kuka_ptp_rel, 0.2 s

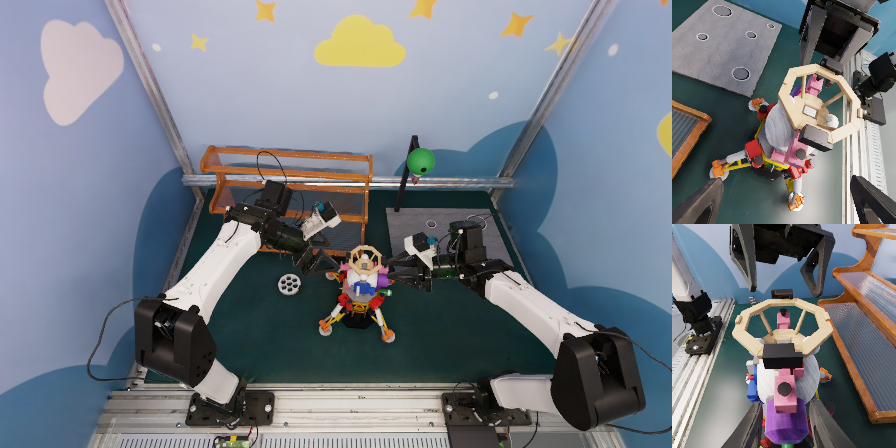R joints 14 75 48 -12 -65 -35, 263 -78 229, 10 96 -28, 99 -11 -3, 33. L joints -19 89 83 -57 49 37, 283 74 260, 4 -81 -59, -93 -24 27, 92. Camera -138 74 882, 64 -2 -77, 0 -100 2

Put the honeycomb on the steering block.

R: PTP_REL {A1 -1.29, A2 -0.28, A3 0.80, A4 -1.72, A5 -0.38, A6 -1.39}
R: GRIP(34.0)
L: PTP_REL {A1 1.92, A2 -0.04, A3 -1.81, A4 -1.03, A5 -4.45, A6 -10.12}
L: GRIP(93.1)
